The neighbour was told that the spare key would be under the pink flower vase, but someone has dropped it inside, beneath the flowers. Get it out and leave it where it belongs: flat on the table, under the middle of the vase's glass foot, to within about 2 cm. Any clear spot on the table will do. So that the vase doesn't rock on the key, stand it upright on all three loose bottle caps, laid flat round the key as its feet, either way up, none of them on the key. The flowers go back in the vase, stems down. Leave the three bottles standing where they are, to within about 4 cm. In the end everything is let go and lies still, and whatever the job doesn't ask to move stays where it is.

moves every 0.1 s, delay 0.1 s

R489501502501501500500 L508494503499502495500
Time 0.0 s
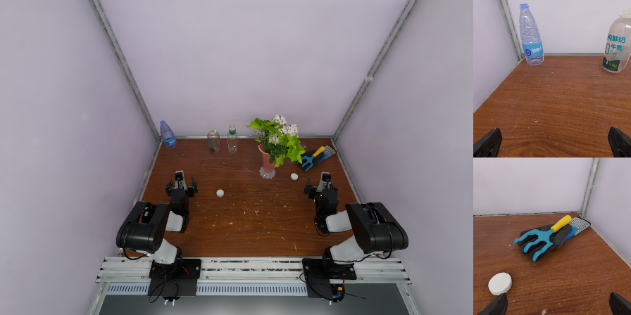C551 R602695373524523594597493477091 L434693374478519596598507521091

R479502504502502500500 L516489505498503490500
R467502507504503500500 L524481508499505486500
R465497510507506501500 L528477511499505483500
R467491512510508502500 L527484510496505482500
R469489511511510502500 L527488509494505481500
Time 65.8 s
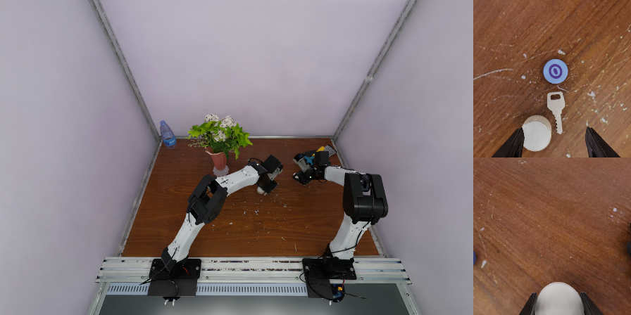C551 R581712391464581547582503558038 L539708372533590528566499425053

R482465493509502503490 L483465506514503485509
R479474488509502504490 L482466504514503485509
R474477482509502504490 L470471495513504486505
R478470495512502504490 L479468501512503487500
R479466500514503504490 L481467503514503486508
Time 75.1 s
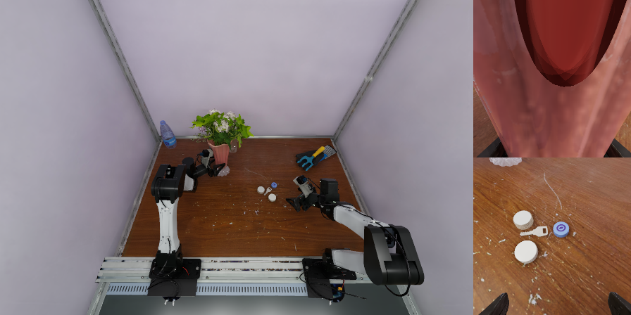C551 R570703358446562557575505566089 L481700408582507557557486419069

R505494481510479508500 L501452499518503500490
R507498480508481508500 L501453501519502500490
R505497481507483508500 L501454503521501500490
R500493485507485507500 L500456504521500500490
R499489489507487506500 L499462504520500501490
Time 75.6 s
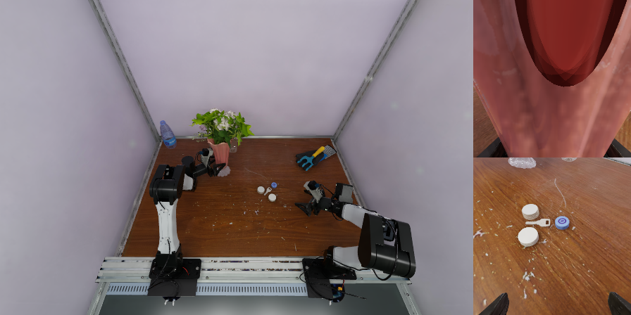C551 R577704354434553553564503577089 L481697406584507554554483418069

R499489490506489506500 L499469504518499501490
R500491490505490506500 L499477504515499501490
R501492490504491506500 L499483505512499500490
R501492490504492507500 L499487505509499500490
R501491490504492507500 L499490505507499500490
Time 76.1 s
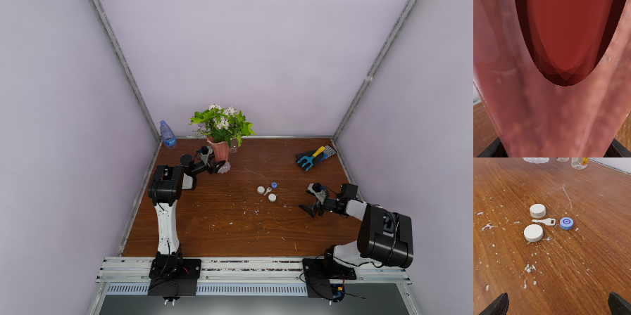C551 R580704353428549550557500582089 L482690406585501553553493416069

R498491491503494506500 L498495504504498500490
R495491492502495506500 L498499502
R493491493502496506500 L498501501
R494491494501497506500
R495491495500498506500
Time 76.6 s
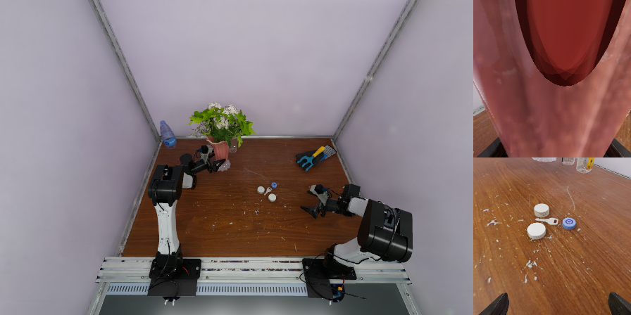C551 R581704352426547548553498585089 L482688407585499553553497415069

R495491496500498505500
R496492497500499504500
R498494498500500503500
R499496499
R500497500
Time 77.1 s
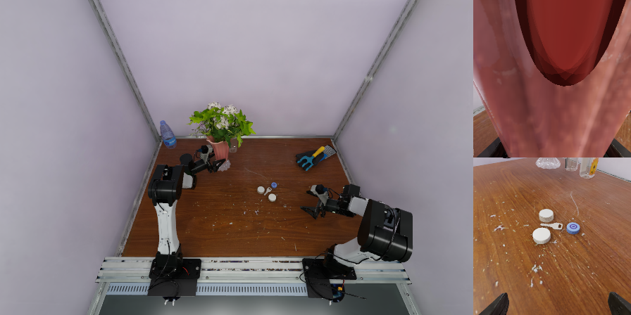C551 R580702351423544546552501585089 L482688407585499553553497415069

hold
hold
hold
hold
hold
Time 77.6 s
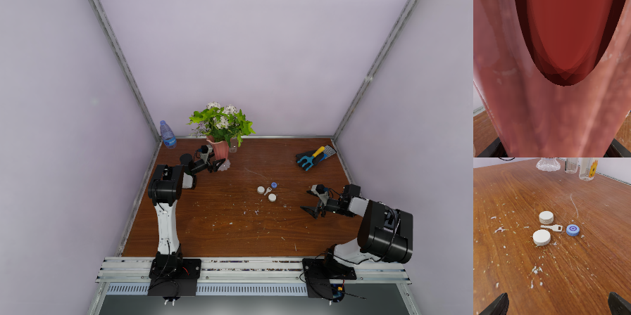C551 R580701351423543547552500585089 L482688407584499554554497416069

hold
hold
hold
hold
hold
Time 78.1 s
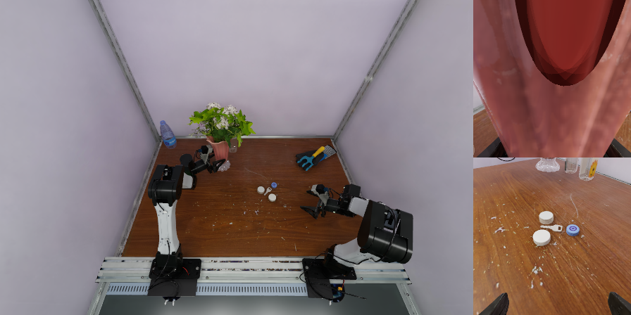C551 R580701351423543547552501585089 L482688407584499554554496416069

L508498496502502500490
L517499491502503500490
L530499485502505500490
L539498480502507500490
L537494482503507500490
L538491481504508499490
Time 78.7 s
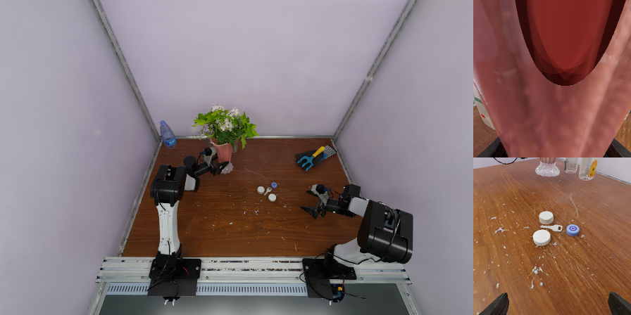C551 R580701351423543547552501585089 L488691404585501552552494415069

L537488481506507499490
L527486485506505499490
L528486485506505499490
L533485483506505499490
L528483486507504499490
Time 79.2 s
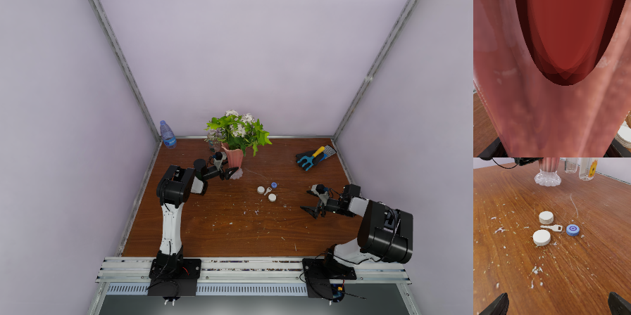C551 R580701351423543547552501585089 L500693397589502545545492411069

L534483482507506499490
L537482480507507498490
L529481484507506498490
L532481482507506498490
L535481481507507498490
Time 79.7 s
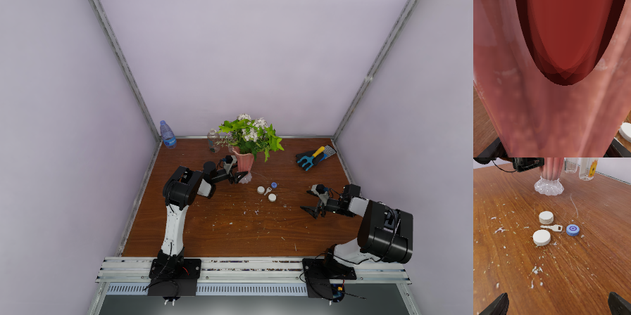C551 R580701351423543547552501585089 L513694391592503539539492408069

L529482485507505498490
L532482484507506498490
L536482482507506498490
L530482487507505497490
L534482485507506497490
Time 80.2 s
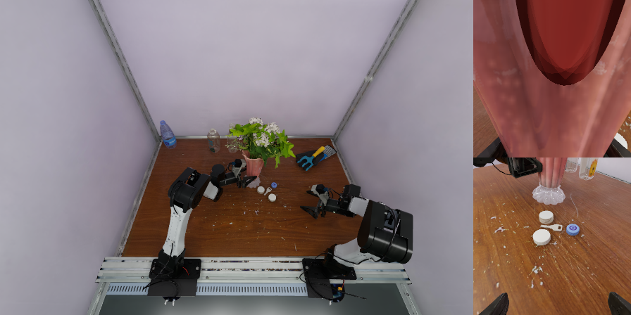C551 R580701351423543547552501585089 L524694384594503533533492406069

L536482486507506497490
L531482490507505497490
L531484491507505497490
L528487492506505498490
L527490493505504498490
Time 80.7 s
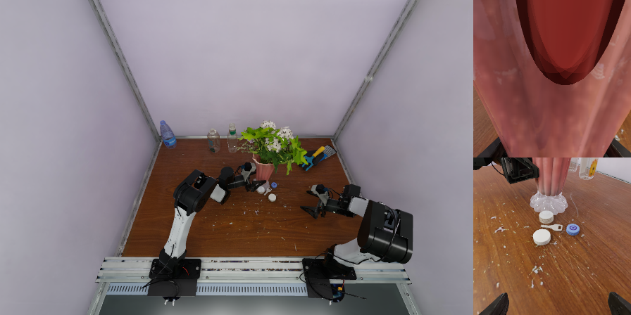C551 R580701351423543547552501585089 L534692377596501526526494404069

L524492495505503498490
L520494497505503498490
L518495498504503499490
L516495499504502499490
L515494499504502498490
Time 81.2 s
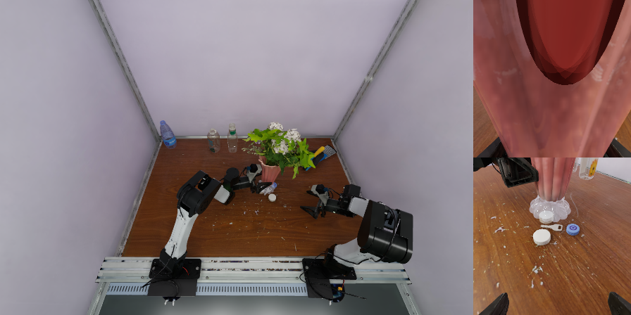C551 R580701351423543547552501585089 L540691374597501523523494403069

L516493498505502498490
L517493497505503498490
L518492497505503498490
L515492498505503498490
L512492500505502498490
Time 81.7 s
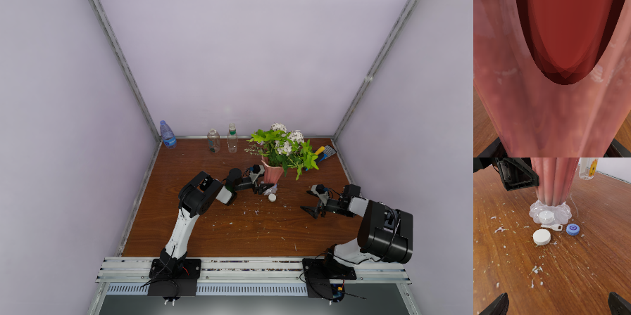C551 R580701351423543547552501585089 L543692373598502522522493403069

L509492501505502498490
L508492502505501498490
L508492502506502497490
L508491502506502497490
L507491500506502497490
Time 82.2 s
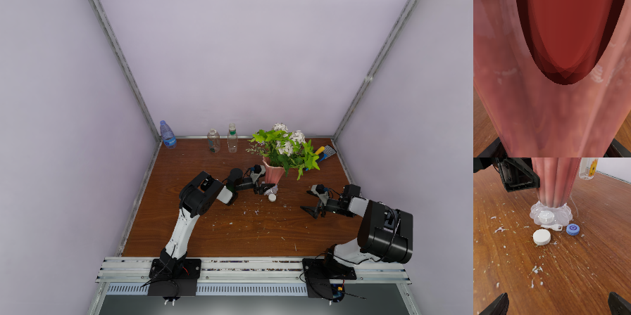C551 R580701351423543547552501585089 L544692373598502522522494403069

L505492498505502498490
L504492497504501498490
L502493498503501498490
L500494500502500498490
L499494501
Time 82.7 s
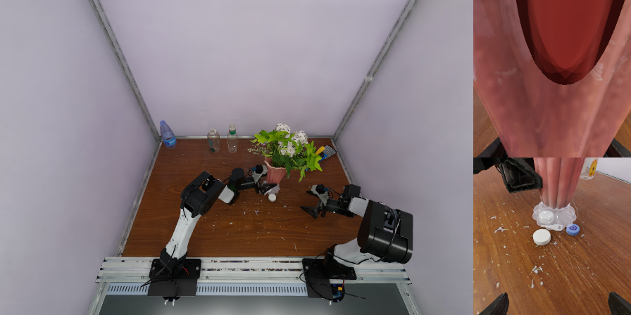C551 R580701351423543547552501585089 L546691373598501520521496402069

L499494501
L499494501
L499494501
L499494501
L500494500
L500494500
L500494500502500498490
L500494500
L498500501502500498490
L496505502502500498490
L495510502502500498490
L495512502503500498490
L495506503504500497490
L495500503505500496490
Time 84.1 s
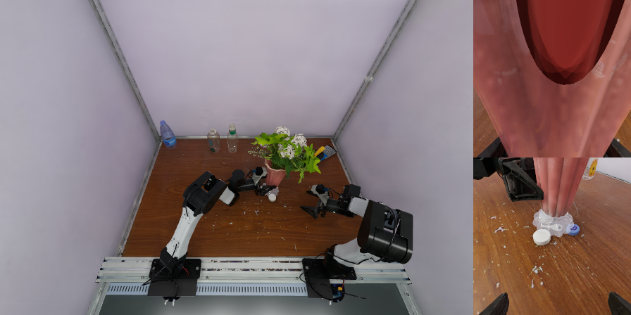C551 R580701351423543547552501585089 L546697373598503520521494402069

L495498503505500496490
L495498502505500497490
L495500501504501497490
L496503500503501497490
L496506500503500498490
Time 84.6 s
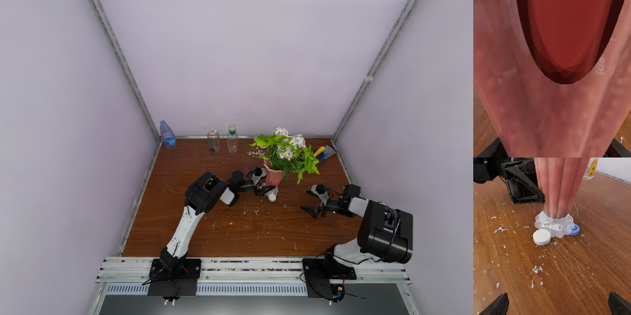C551 R580701351423543547552501585089 L546698374598501520520496402069

L496508500503500498490
L495508500
L495507500
L495507500
L495507500
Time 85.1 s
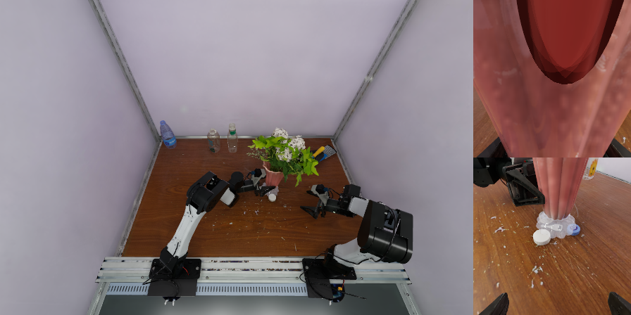C551 R580701351423543547552501585089 L546698374598498520520498402069

L495507500
L495507500
L495507501
L496507501
L497507500
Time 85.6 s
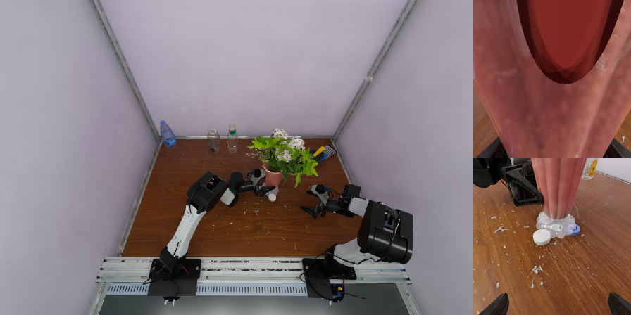C551 R580701351423543547552501585089 L546698373598497519519499402069

L498507500
L498507500498499502490
L498506500497499502490
L498506500497499502490
L498506500497499502490
L498506500498499502490
L499506500
L499506500497499502490
L499506500497499501490
L499506500497499501490
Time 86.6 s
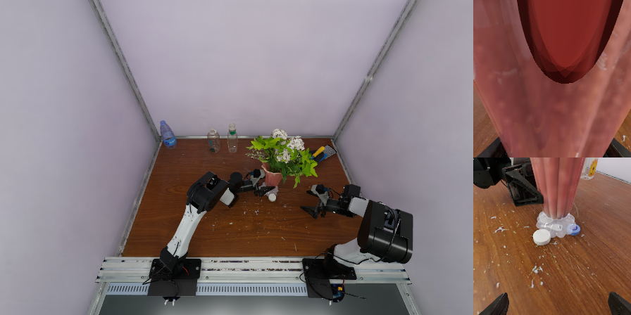C551 R580701351423543547552501585089 L545698374598496519519500402069

L499506500
L500506500497500502490
L500506500497500502490
L500505499497500502490
L500505499
L500505499
L500505499498500502523
L500505499498500502523
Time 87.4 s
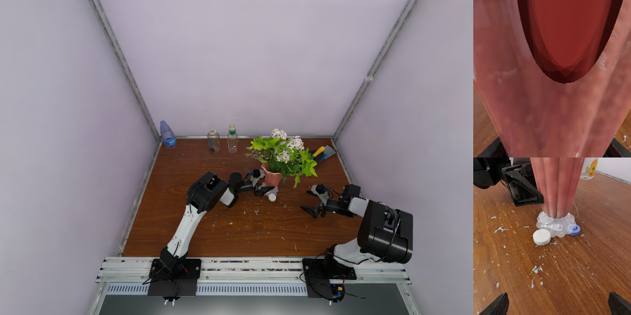C551 R580701351423543547552501585089 L545698374598496520520500402070

L500505499498500502520
L501507498498501502500
L501509497497502502500
L501510497497502502500
L492508495497502503500
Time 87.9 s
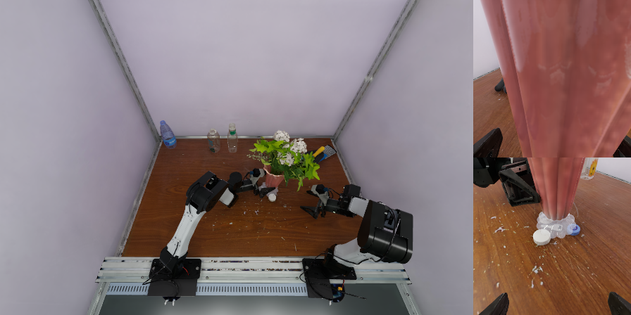C551 R580701351423543547552501585089 L545697374598496521521500402090

L483505493498502504500
L469501492498501505500
L464492492500501504500
L473489493503502502500
L478492491503504502500
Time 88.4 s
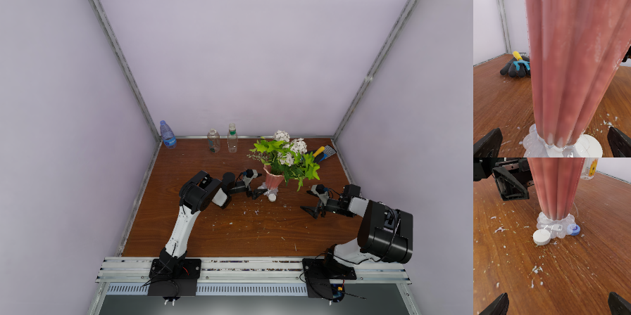C551 R580701351423543547552501585089 L534699373597503524524495403090

L482497490502504503500
L481499489501504503500
L483497491502504503500
L489497493503504502500
L492498493502504502500
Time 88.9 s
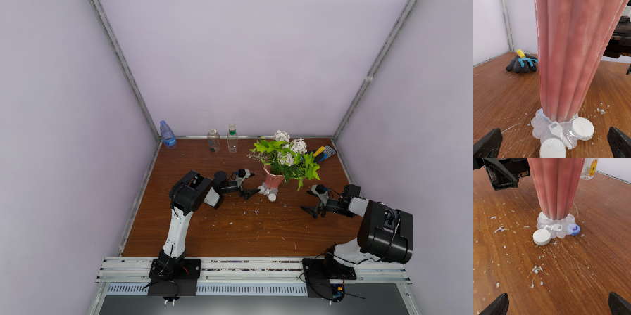C551 R580701351423543547552501585089 L526697371597506523523496403090

L493500493502504502500
L492500493501503502500
L492499494502503501500
L492498494502503501500
L493498495502503501500
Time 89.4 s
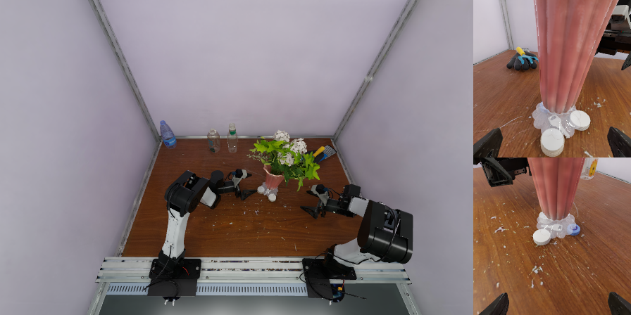C551 R580701351423543547552501585089 L522696370597507522523496403090

L495498495502503501500
L498498496502503501500
L500499495502503500500
L501500496501503500500
L501500496
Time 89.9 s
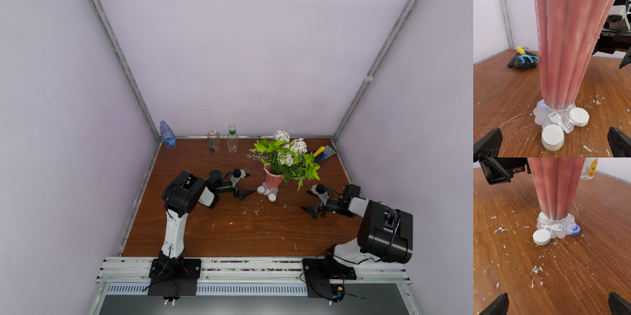C551 R580701351423543547552501585089 L520696370597508522522497403090

L501500497
L501500497
hold
hold
hold
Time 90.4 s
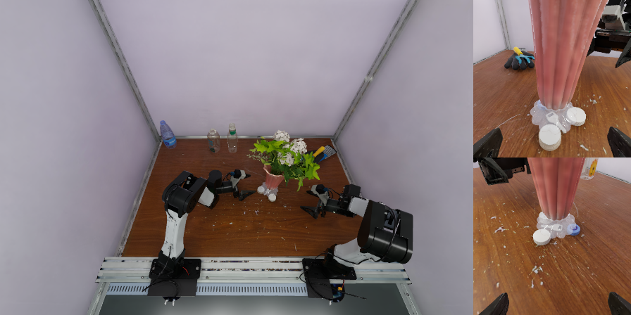C551 R580701351423543547552501585089 L520696369598508520520497402090

hold
hold
hold
hold
hold
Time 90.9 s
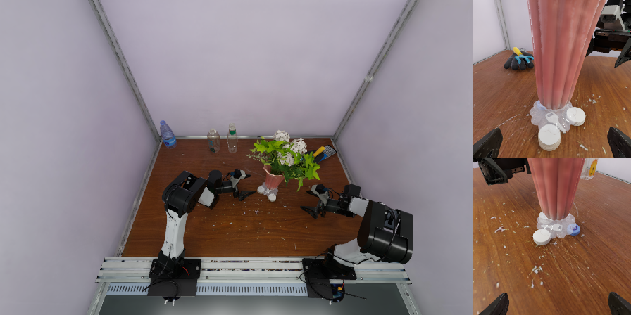C551 R580701351423543547552501585089 L520696369598508520520498402090

hold
hold
hold
hold
hold
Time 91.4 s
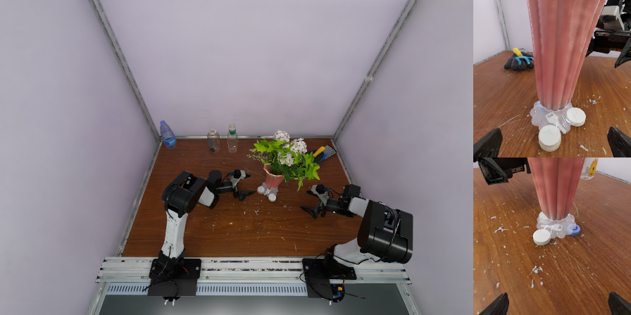C551 R580701351423543547552501585089 L520696369598508520520498402090

hold
hold
hold
hold
hold
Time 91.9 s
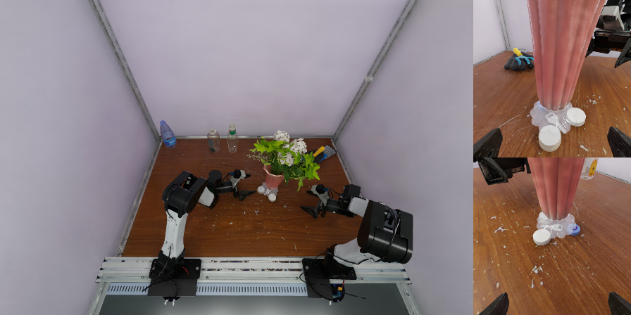C551 R580701351423543547552501585089 L520696369598508520520498402090

done
